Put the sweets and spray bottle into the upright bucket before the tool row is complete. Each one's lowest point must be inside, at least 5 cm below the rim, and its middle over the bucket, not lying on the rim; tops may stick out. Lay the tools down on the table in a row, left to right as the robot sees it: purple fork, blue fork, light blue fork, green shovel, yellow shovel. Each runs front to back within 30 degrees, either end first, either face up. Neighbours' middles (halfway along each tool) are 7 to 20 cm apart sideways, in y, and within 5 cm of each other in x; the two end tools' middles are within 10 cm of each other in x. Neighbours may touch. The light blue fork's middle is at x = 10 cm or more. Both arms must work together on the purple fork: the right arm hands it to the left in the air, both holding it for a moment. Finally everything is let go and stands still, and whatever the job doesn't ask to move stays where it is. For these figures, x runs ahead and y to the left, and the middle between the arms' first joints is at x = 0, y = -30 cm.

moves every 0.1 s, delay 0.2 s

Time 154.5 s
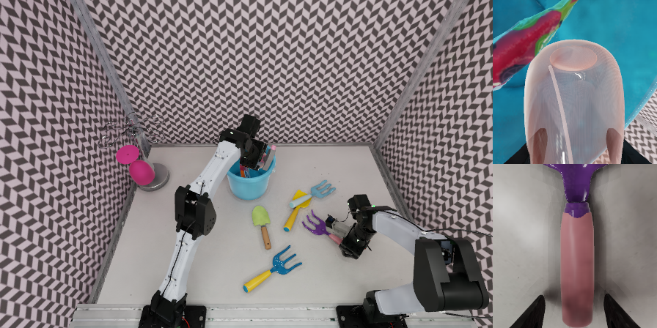C550 R594718333500600499566501575057 L514678408539584539535448578058

L497506498497498500490
L497506497496498500490
L497505497497498500490
L497504497497498500490
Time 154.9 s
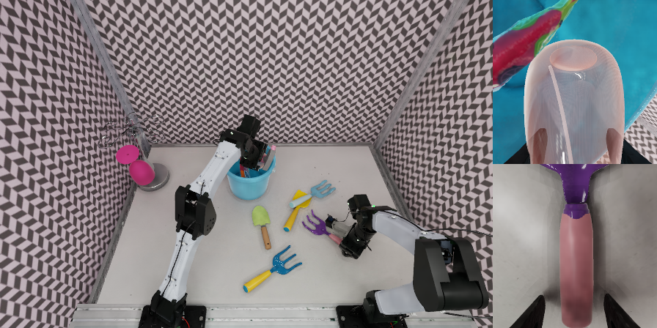C550 R594718333500600499566501575057 L514678408539584539535448578058

L497505498497498500490
L497504498497498500490
L497504498497498500490
L497504498497498500490
L497504498497498500490
L497504497497498500490
L497504498
L497504497
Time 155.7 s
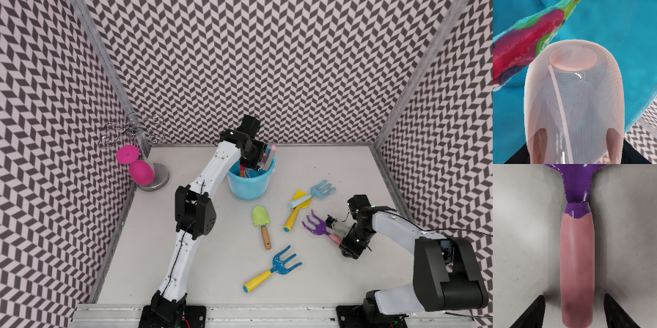C550 R594718333500600499566501575057 L514679408539584538533448579058

L498504497
L498504497
L498504497
L498504497
L498504497
R500500499500501500460 L498504497498500501531
R500500499500501500460 L498503497498500501531
